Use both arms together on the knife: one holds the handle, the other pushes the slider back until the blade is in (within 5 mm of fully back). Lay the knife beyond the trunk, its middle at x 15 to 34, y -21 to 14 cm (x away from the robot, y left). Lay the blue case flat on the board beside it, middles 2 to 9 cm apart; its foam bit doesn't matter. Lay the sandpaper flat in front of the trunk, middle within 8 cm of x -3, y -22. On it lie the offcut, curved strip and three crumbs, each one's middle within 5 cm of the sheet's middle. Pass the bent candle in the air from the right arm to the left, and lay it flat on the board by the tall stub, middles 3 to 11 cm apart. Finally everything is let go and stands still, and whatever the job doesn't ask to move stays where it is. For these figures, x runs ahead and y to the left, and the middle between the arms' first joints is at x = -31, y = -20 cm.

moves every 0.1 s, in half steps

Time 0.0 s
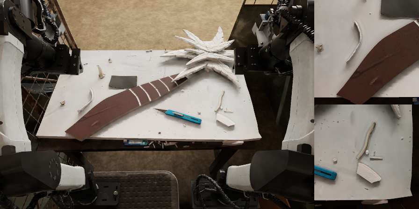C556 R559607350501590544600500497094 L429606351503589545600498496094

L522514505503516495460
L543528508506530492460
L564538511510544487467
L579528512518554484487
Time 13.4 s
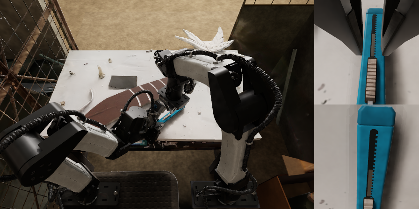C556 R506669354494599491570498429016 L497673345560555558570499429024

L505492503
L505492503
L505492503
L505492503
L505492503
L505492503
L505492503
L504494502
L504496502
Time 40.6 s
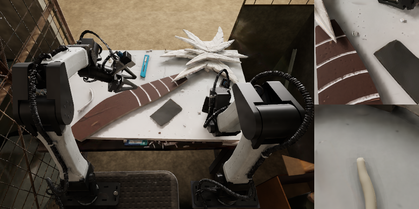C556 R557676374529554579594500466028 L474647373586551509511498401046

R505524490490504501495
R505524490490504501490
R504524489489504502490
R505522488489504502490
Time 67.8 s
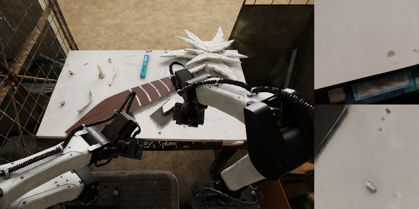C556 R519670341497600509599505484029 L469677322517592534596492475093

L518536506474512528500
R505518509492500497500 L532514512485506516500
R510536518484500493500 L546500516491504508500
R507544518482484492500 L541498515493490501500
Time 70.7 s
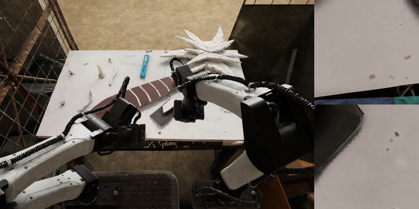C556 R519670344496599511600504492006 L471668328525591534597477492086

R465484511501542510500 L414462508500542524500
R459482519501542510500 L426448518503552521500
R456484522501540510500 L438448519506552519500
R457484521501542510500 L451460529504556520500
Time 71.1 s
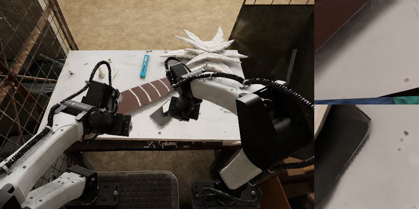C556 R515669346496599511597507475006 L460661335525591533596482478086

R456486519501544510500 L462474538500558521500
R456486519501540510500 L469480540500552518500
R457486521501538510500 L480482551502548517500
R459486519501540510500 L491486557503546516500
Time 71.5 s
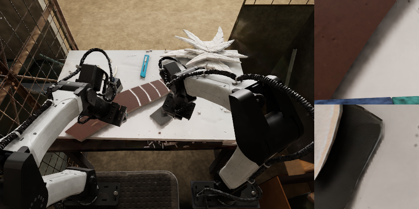C556 R511669348495599511591509461006 L457658343526592528591486461086

R457484521501540510500 L496490566502544514500
R454486521502540511500 L497494571502542514500
R453488519501540510500 L498494575505540515500
R453490519501540510500 L500494574506540513500
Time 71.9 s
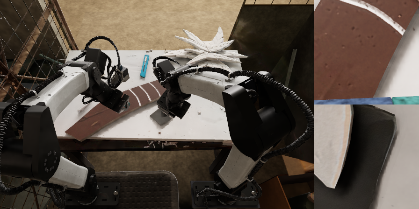C556 R505669351494599511582511444006 L458658359527593523582490443086

R457496518499538508500 L500494574505538512500
R462500517497534505500 L498494575503538513500
R468504515495532504500 L500496574503538513500
R474504512497524503500 L500498568499538514500
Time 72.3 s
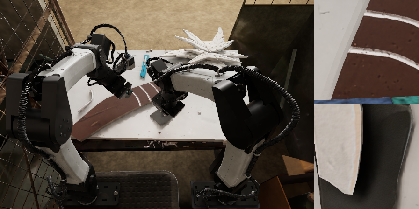C556 R501671353494599510573511432006 L460658375528593523571496430086

R481504508497516503500 L498502562497538515500
R484502506498510501500 L498502559496538514500
R484498506500506503500 L497502558495538515500
R484496506 L497504555493538514500
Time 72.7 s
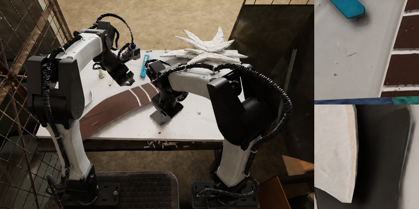C556 R501673353496600508570509429006 L462658391528593522559501420086

R484494506501504502500 L496504554492536515500
R484494506501504502514 L495512549492536515500
R484492506501504502514 L495516546490536516500
R485490505503504503509 L494520542487536516500
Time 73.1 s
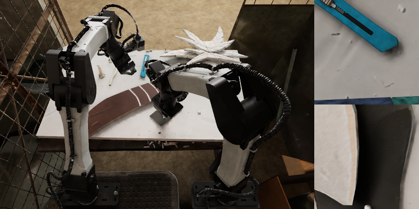C556 R501674353496600507570508429019 L463658406528593521546506412086

R485486505 L492538536486530515500
R485484505 L490556525485524513500
R488482505 L486568512482518513500
R512464505508502506500 L486550493484512511500
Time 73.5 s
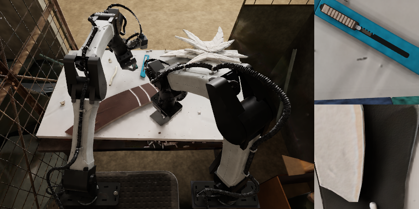C556 R500673353495600508570509429019 L464664417528594520538508408086

R536446506512502508500 L483528477485508510500
R537446503511502507500 L483508465485506510500
R558460503505500503509 L482500470489506509500
R573484496497496497509 L484498472489504509500
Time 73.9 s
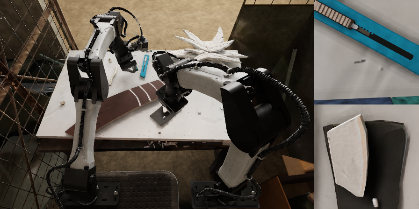C556 R505667357492599515567516428025 L464668417528595516535506407086

R586500490492496494505 L484498475489504509500
R592498484491494492500 L485498479491502508500
R584492484492492494500 L485500486494502508500
R578492483492490494500 L487512488492500507500
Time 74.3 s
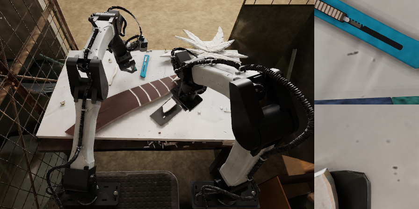C556 R518668359496599513566513426027 L463666415527595514534504406086

R557492480492490497500 L491512492494500505500
R546500477492490497500 L496510498
R537502476492492497500 L498506501
R537504476492494497500
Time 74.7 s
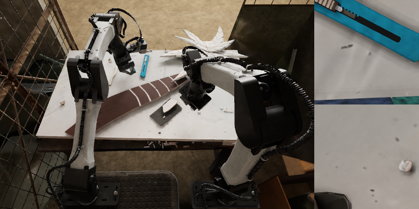C556 R527669359498599511568510427027 L462668414524596511534502406086

R533504480493494498500
R529504478493494498500 L503498503
R524504479493496498500
R521504482494496500500
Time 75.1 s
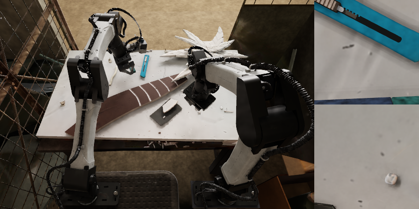C556 R530669359499599510568509427027 L462668414524596511534503406086

R521506482494496500500
R521508482493496498500
R514506483494496500500
R510504484
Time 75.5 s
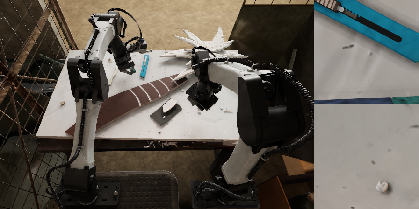C556 R533670359499600510569508428027 L462668414524596511534502406086

R507504484
R504502483
R504504483
R504502483
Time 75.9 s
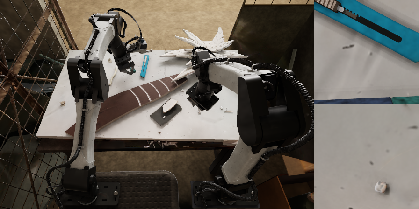C556 R533670359499600509569507428027 L462668414524596511534502406086

R504502486
R502498490
R501496492
R499496493
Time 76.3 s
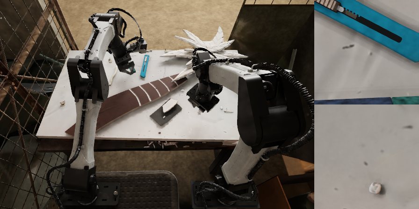C556 R534671358499600508570506429027 L462668414524596511534502406086

R499496493
R499496496
R499496498
R497496500
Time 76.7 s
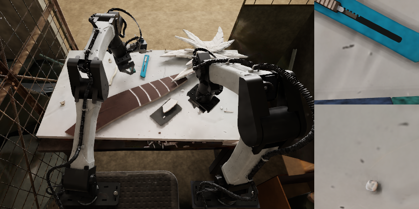C556 R534670357500600507570506429027 L462668414524596511534502406086

hold
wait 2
R508518506494500500500
R516536510487500498500
R515544511485500497500 L505520506
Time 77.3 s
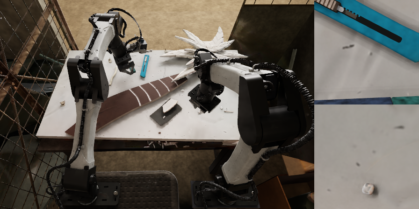C556 R535672357500600505569504428027 L462668414524596511534502406086

R508546512485498497500 L509540511
R499532514490498498500 L508552506494500500500
R497522518493498498500 L504562499490498501500
R497520518 L503548495490498501500
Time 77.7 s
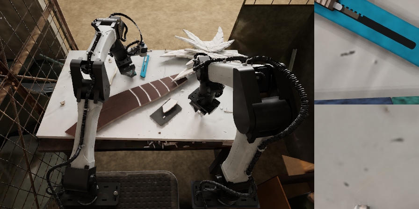C556 R536677357500600499569499428027 L462675415524597509534500406086

R497522515493500498500 L503520497
R499520511496500498495 L504500502500500500514
R499516511496500498495 L504500502500500500508
R499516511496500498492 L504500499500500500506
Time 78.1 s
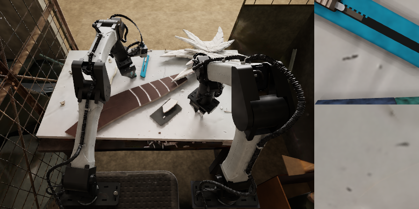C556 R536677357500600498569498428022 L462676416524597510534501406093

R499516511496500498492 L503504492
R499516508496500498492 L502504490
R501516507496500498493 L502500493
R502516506497500497494 L503500495
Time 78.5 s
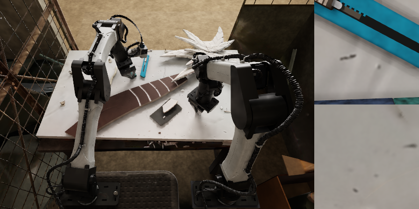C556 R535677358500600497569498428012 L462676415524597509534500406093

R504516505499500496495 L503500495
R504516502499500496495 L503500495
R506516500499500496495 L503500495
R506516500499500496495 L502500496
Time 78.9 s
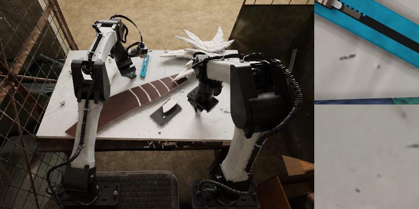C556 R535677358499600497569498428009 L462676415524597509535500406093

R501486502511500498506 L502486496
R498456501523500499500 L502470496503500500500
R497440503530500501500 L502462499
R468436506530502501500 L497446503509490498500
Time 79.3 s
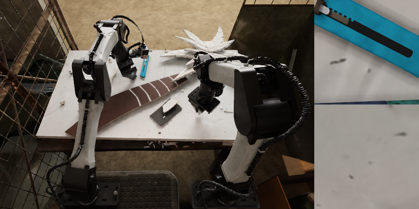C556 R535674357498600502569502428009 L463676414524597507534499406093

R439446512525502502500 L493426504510480497500
R420466508515502503500 L491410505513472497500
R416476509514504504500 L481408506519468497495
R415474515512508505500 L469418498520464496495
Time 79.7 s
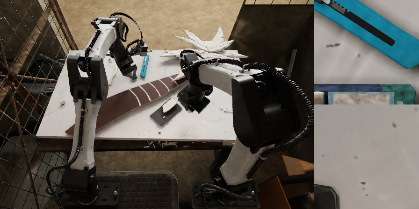C556 R525671356497600506572506431009 L463671411524597508542497410091

R411476519514510507500 L459428493521462497492
R405480518511510507500 L451436498526460499492
R405486515510510505500 L442444503528458499492
R405486515509512508500 L432450500528456499492
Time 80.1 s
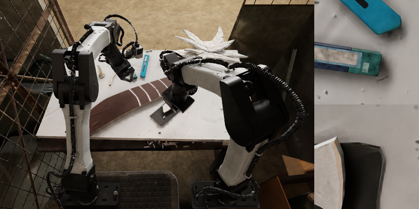C556 R509669356495600508573509432009 L459667399523597511558495418079

R407496514507512505500 L424450497530452501492
R408506516505512503500 L421450494531450500492
R429508516504510502500 L436450505530458501492
R459506514503510500500 L433448505531458502492
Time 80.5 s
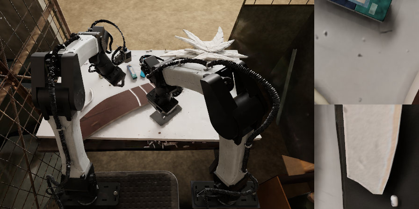C556 R496672356494600506572508431009 L451666391521596518573497432067

R482500516506510500500 L431452499531456502492
R490496516506508500500 L435458498525460502492
R492496515506506500500 L428454496527456503492
R492496515506506500500 L425452496527454503492
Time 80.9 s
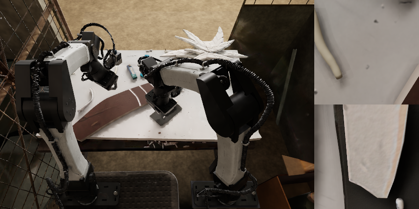C556 R495673356495600505571507430009 L444665384518595525584499446055

R492494515506504500500 L434458493524460503492
R492492515507504502514 L428454490525458505492
R492488515508504501511 L424456488527454503492
R493488514508504501506 L433460489522460505492
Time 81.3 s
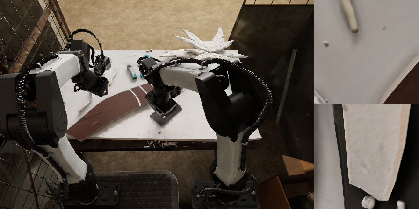C556 R495674356495600504570507429021 L437664375513594530593499462044

R493484514510504502500 L427458489524458506492
R492482512510504502500 L425460486525456505492
R492482512508502503500 L430464486522460505492
R510460512515494505509 L433486492522462507492
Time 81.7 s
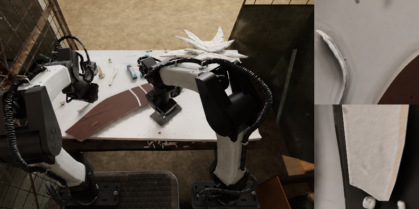C556 R495673357495600505570507429022 L430663368508593535598499479032

R530438514521484509509 L438508501522466507492
R529440512519484507505 L447510506519472507495
R553454510514476504500 L456488522521480509500
R572482504507466496500 L464462541525488510500
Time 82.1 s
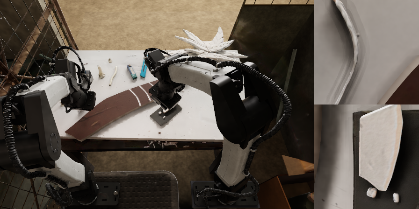C556 R500666359492599512574514434028 L427670363505594535599499489026

R575496496502464493500 L468458543525490510500
R580494495502458493500 L469462534519492510500
R580488495503452495500 L469464532519492510500
R570488490502454496500 L474468528515494508500
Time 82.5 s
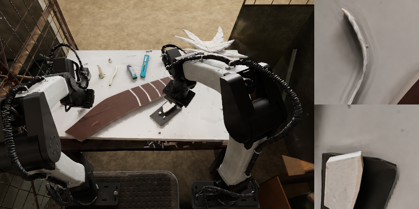C556 R511667361494599511582511444028 L425668365503592539600500491026

R575490489500452494500 L481474524512496505500
R575492486499448493500 L490484516508498503500
R565494481498454494500 L493486514
R574494482498454494500 L496488511
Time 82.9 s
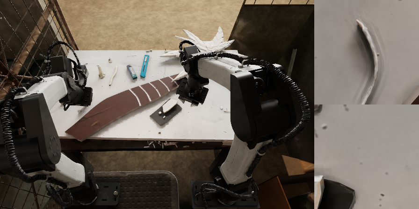C556 R525667362497599510592507461028 L423666367500590543600503493026

R577492482498450494500 L499490508
R567492482499454496500 L500496503
R569492483499452496500
R572492483498448494500
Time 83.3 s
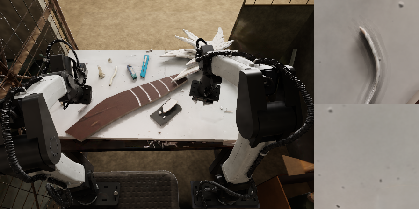C556 R537668363499600509598503478028 L423665368500590544600504493026

R564492482498454494500
R568492484498454494500
R562492486498454494500
R561494488500456494500
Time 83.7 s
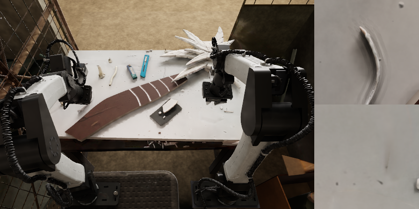C556 R548668362500600508600500496028 L423665368500590544600504493026

R546492489499464496500
R535498491499468496500
R528502492499472496500
R529506494499476496500
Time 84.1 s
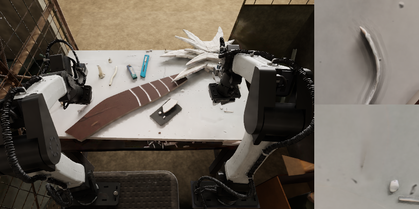C556 R553668362500600508600499507028 L423664368500590544600504493026

R530508495499480496500
R526510496500484497500
R521510497500484497500
R520512499500486497500
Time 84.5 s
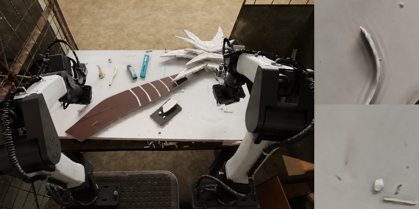C556 R558668362501600507599498514028 L423664368500590544600504493026

R518514500500486497500
R517512501500488497500
R513508502503490497500
R508506503503492497500
